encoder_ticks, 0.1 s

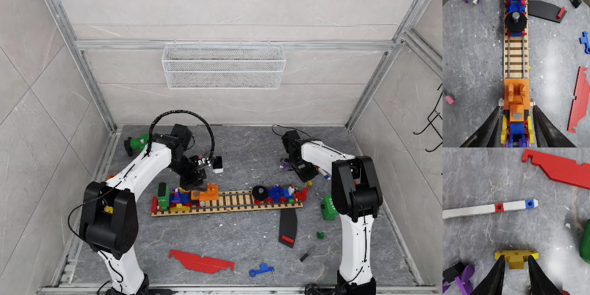R joints 13 126 91 -49 30 78, 444 -293 42, 19 -47 -86, -93 -38 0, 34. L joints -17 102 83 -60 28 66, 334 118 153, 3 -50 -86, -100 -6 0, 46. Camera -120 65 888, 64 -1 -77, 0 -100 1
2194,3482,3086,1485,2393,2940,34,1850,3209,2995,1370,2361,2799,46

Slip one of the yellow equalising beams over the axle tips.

2195,3481,3087,1484,2389,2941,32,1850,3209,2995,1370,2361,2799,46
